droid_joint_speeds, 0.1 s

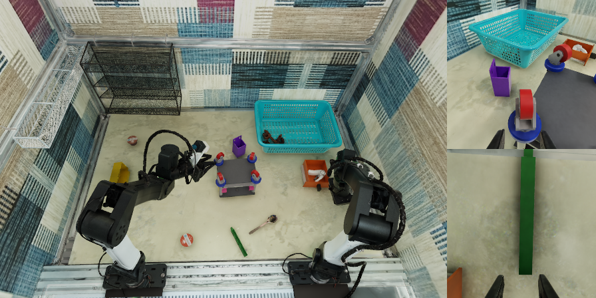R joints -18 91 51 -43 15 68, 253 -435 37, 2 -29 -96, -100 -5 -1, 31. L joints -22 94 41 31 36 12, 365 57 145, 48 -82 -32, -85 -52 4, 30. Camera -168 33 982, 57 -3 -82, -2 -100 1

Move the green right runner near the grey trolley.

[-0.02, -0.01, 0.00, -0.01, -0.04, -0.01, 0.66, 0.00, 0.00, 0.00, 0.00, 0.00, 0.00, 0.67]
